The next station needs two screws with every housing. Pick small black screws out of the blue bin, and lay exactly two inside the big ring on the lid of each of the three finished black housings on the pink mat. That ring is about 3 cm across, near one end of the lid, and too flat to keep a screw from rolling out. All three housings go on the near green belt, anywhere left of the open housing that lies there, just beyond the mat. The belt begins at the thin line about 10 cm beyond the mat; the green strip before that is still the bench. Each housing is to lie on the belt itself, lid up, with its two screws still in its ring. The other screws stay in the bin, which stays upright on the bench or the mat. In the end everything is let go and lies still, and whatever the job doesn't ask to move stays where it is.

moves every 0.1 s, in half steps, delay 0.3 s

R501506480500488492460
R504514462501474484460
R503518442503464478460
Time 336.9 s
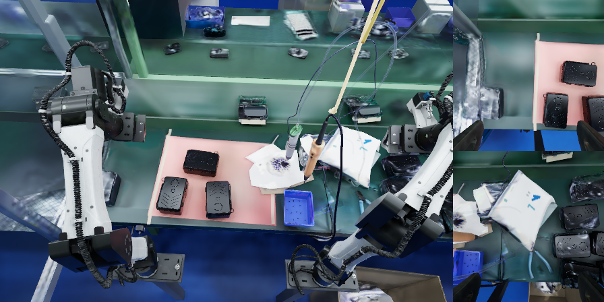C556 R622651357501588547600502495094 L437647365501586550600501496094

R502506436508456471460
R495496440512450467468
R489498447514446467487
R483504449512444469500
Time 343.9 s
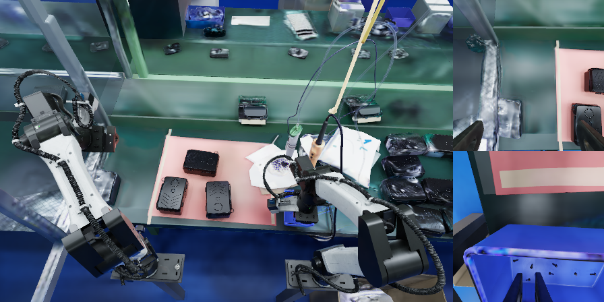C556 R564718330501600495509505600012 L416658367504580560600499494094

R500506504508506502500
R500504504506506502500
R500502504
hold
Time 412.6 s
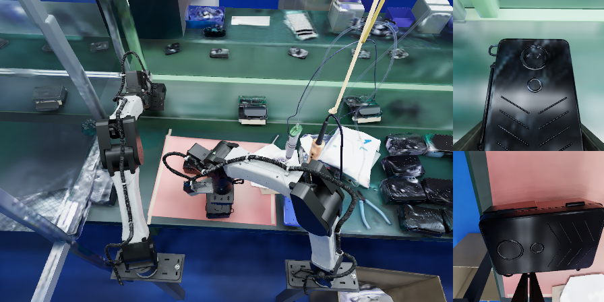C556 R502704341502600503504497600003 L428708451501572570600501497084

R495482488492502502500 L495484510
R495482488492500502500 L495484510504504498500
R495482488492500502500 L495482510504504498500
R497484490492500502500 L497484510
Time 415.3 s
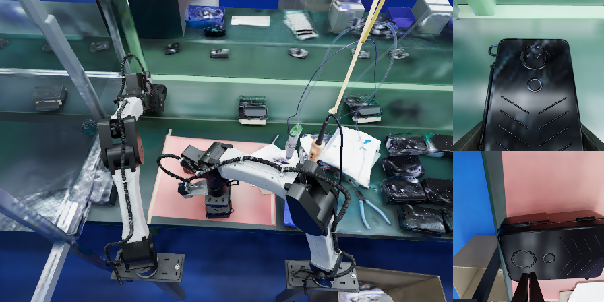C556 R498704338501600499505501600002 L428712454504571570600500495084

R496518494 L498516502
R498516494 L498512502
R498516494 L498512502
R498516494 L500512502
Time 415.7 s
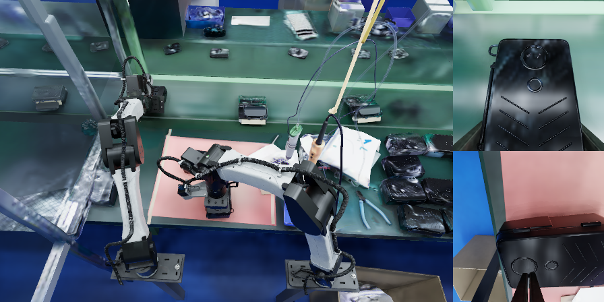C556 R498706338501600499505501600002 L428714454504572570600500495084

R498512494 L500510500
R498506498 L500510498
L500508498
L500508496
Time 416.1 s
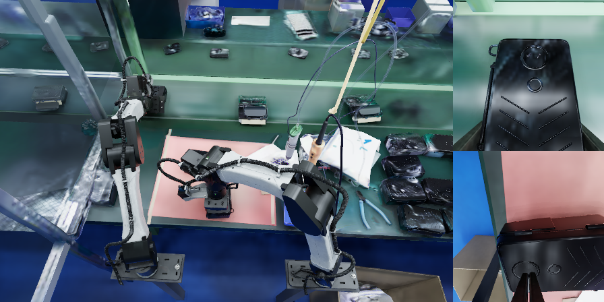C556 R498708337501600499505501600002 L428715454504571571600500495084

L500508496
L500506496
L500506496
L500506496
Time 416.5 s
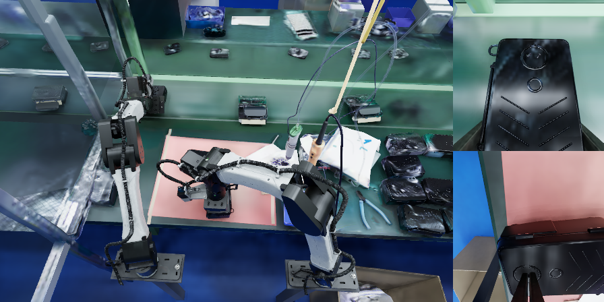C556 R497708337501600499505501600002 L428715454503570571600500495084

L500506496
L500506496
L500506496
L500506496
R502500500500500498514 L500506496496500500514
R502500500500500498510 L500506496496500500510
R502500500500500498506 L500504496498500500508
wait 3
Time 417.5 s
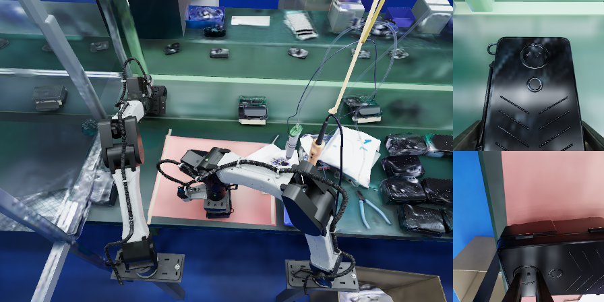C556 R497708337501600499505501600014 L428716454504570571600500495093

hold
R502496502 L500484500502500502500
R500494500 L498468502
R500478502504500504500 L498448504508500504500
R496462504507500510500 L498430506512500503500
R494446504511500513500 L499408510518500503500
R494432504513500517500 L497390512520500505500
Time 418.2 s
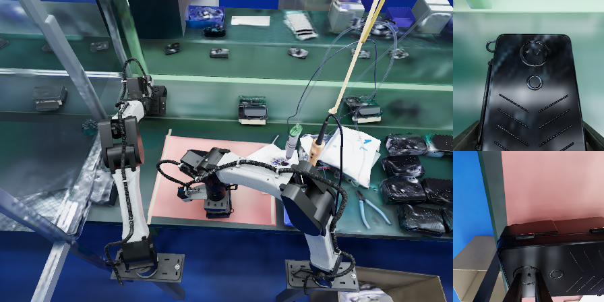C556 R497708337501600498505501600013 L428716454504571570600500495093

R516436505513500517500 L498390508520500505500
R538446504511502513500 L496394504518500505500
R568466504506502508500 L498406500514500503500
R583480507504502506500 L498420496512500503500
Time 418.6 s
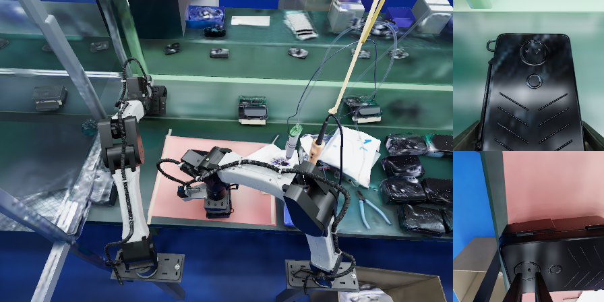C556 R497706337499600500505500600013 L428715454504571571600500495093

R575482516504500506500 L498430494510500503500
R571480516506498508500 L498432494508500504500
R569480514509496510500 L496426496510500503500
R577484512506496508500 L496424496510500503500
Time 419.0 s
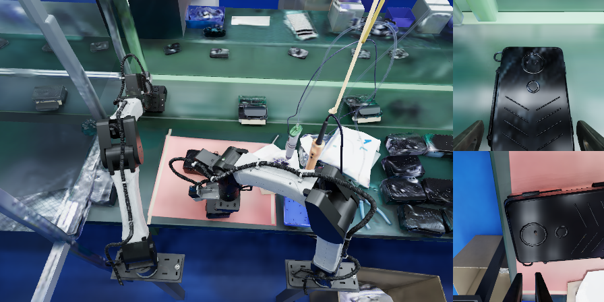C556 R508703335499600500508500600013 L428711453503569572600500495093

R581484514506496508500 L496420496512500503500
R581484516506496508500 L496420494512500503500
R581488512506496508500 L496424492510500501500
R581488510506494508500 L494424492510500501500
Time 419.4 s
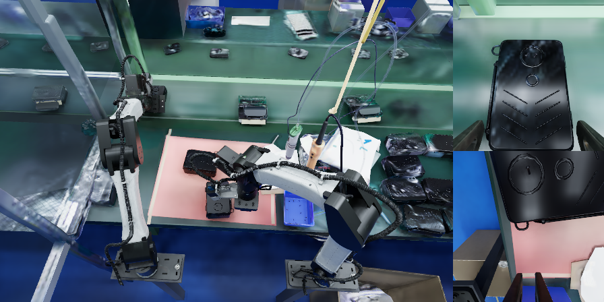C556 R521703335501600499510501599013 L428711452504571571600500495093

R583490507506494506500 L494426492510500501500
R580490506506492506500 L495426490510500501500
R584496503504492504500 L497426490510500501500
R586500499504492504500 L498426492510500501500
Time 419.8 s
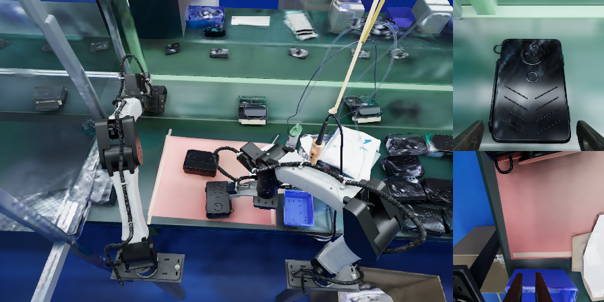C556 R535703336501600498513502599013 L428710451504571570600500495093

R586502497504492502500 L498426492510500501500
R556498497504490504500 L498428494510500501500
R546500499504490504500 L498428494510500501500
R542504498504490502500 L496428494510500501500
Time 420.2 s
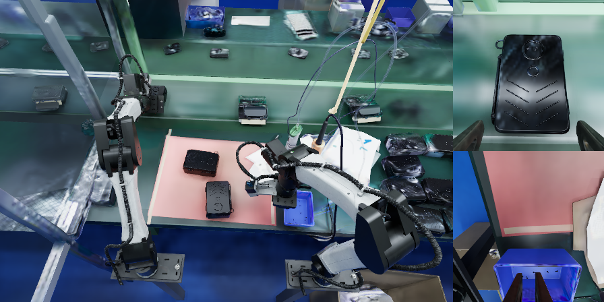C556 R549704337501600498515502599013 L427710449503572569600500495093

R546508497504494502500 L496430494510500501500
R540506500506492502500 L496430496510500501500
R532502504508492504500 L498430496510502503500
R526500507510494503500 L498430496512502503500
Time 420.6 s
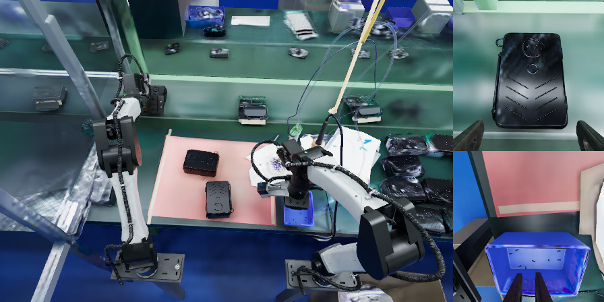C556 R557706336501600496514504599013 L427709448504573568600500495093

R523498509512494503500 L498428498512502503500
R521498509512494503500 L498428500512500501500
R515498509510494501500 L496428502514500501500
R517498509510496501500 L496426496512500501500
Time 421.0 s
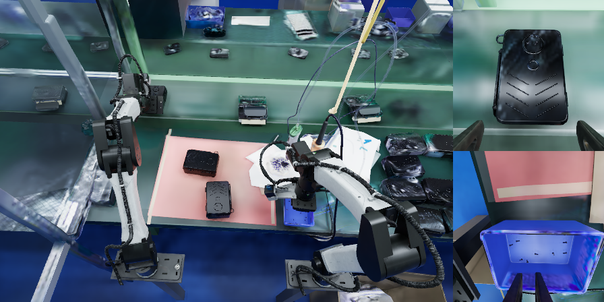C556 R562707335501600494514506599013 L427709447504574567600500495093

R517500509510496501500 L496424492510500501500
R519500509510496501500 L498428492510500501500
R512498507510496501500 L500444494508502502500
R509496510510496501500 L502460496506502500500
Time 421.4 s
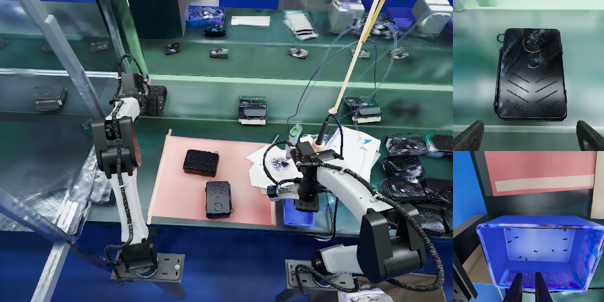C556 R564708335501600494513506599013 L427708446503574568600500495093

R507494510510496501500 L502466496
R507494510510498501500 L502466498
R507494510510498501500 L500466498506502500500
R506494508510498501500 L502466500506502500500
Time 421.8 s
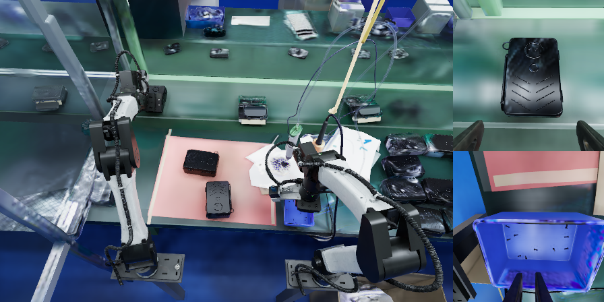C556 R565708334501600494513506599013 L427704446503573569600500495093

R502496504506498500500 L502472502
R502500502 L502484502
L502496502
hold
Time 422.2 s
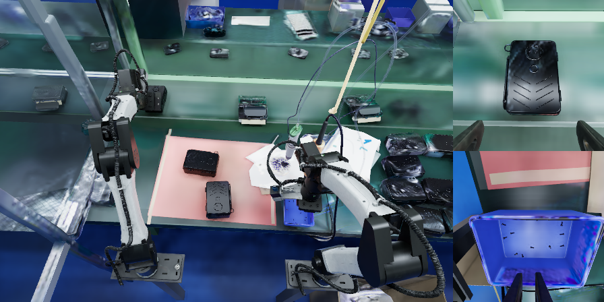C556 R565708335500600498512502599013 L427701445503572570600500495093

hold
hold
R502524500
R504542500
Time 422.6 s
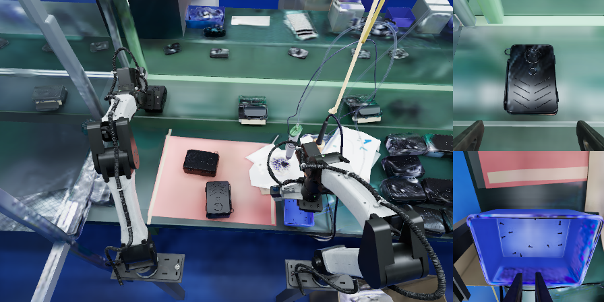C556 R566708336501600499511501599013 L427699445504571570600500494093

R504552502
R502548508
R501540512
R501532512
R503528510
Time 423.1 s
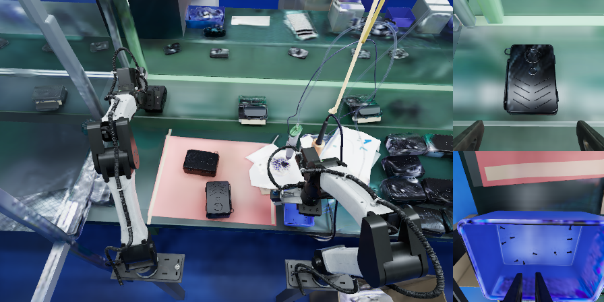C556 R566713334501600498512502599013 L427699445504571570600500494093

R502522508
R502516506
R500510504
R500506502
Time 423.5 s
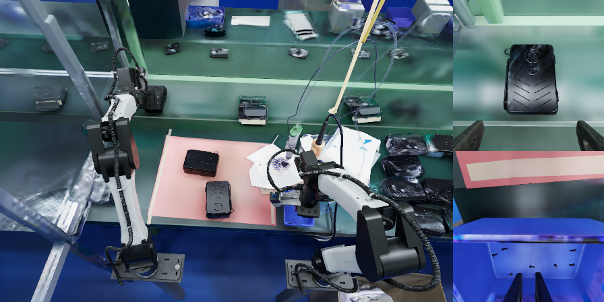C556 R567718335501600499512501599013 L427699445504571570600500494093

R500506498
R500506498
R502506498
hold
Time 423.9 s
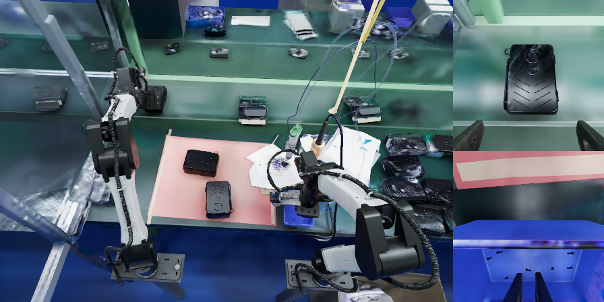C556 R567719336500600500511500599013 L427699445504571570600500494093

hold
R500504500
R500510500 L500504500
R500514498 L500504500
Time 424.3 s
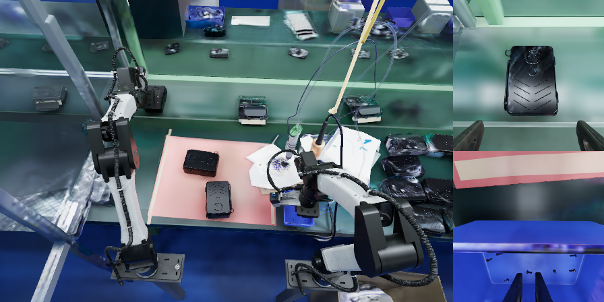C556 R567719336501600499512501599013 L427699445504571571600500494093

R500518498 L500504500
R500512500
R498506502
R498506502
R498506502
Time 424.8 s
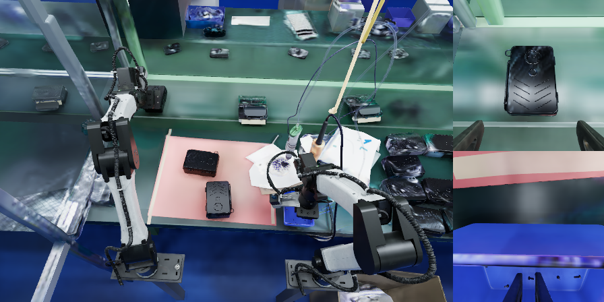C556 R567721335501600498512502599013 L427699445504571571600500494093

R498506502
R498506502
R500506502
R500506500
R500506500
R500506500
R500506500
R500506500
R500506500
R500506500500502502495
R500506500500502502495
R500506498498502500494
R498506494498500500495
R500506494
R500506494
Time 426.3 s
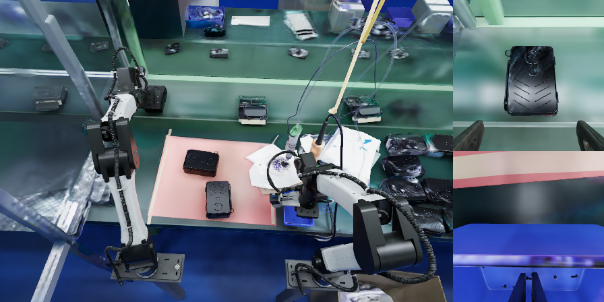C556 R567721336501600499512501599006 L427699445504571571600500494093

R500506494
R500506494498500500504
R500506494
R500506494
R500506494
R500506494
R500506494
R500506494
R500506494
R500506494
R500506494
R500506494
R500506494
R500506494
R500484494
R500462494
R498436496
R498412498
R494396498
R491394490
R471408480
